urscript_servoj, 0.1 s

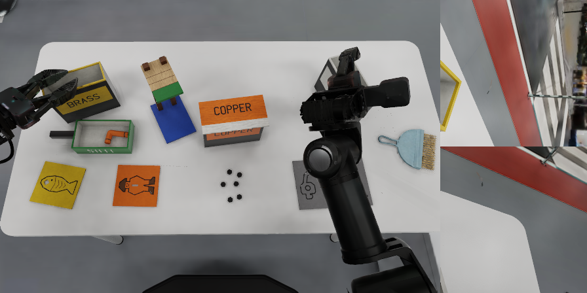R joints -20 -12 17 -94 -59 -16 -72, 601 -343 174, 65 -58 -50, -73 -29 -62, 94. L joints -20 49 -15 -65 40 -2 -46, 599 377 156, 76 -59 -26, -61 -79 0, 33. Camera 145 8 848, 37 -1 -93, 0 -100 1
servoj([-0.3515, -0.2066, 0.2991, -1.6337, -1.0384, -0.2856, -1.2532]) # right
rq_move(2) # right
servoj([-0.3578, 0.8478, -0.2664, -1.1383, 0.6999, -0.0360, -0.7969]) # left
rq_move(166) # left

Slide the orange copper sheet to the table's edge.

servoj([-0.3517, -0.2217, 0.3054, -1.7149, -1.0334, -0.2533, -1.3246]) # right
rq_move(4) # right
servoj([-0.3019, 0.9149, -0.2315, -1.2422, 0.7552, 0.0156, -0.7716]) # left
rq_move(158) # left
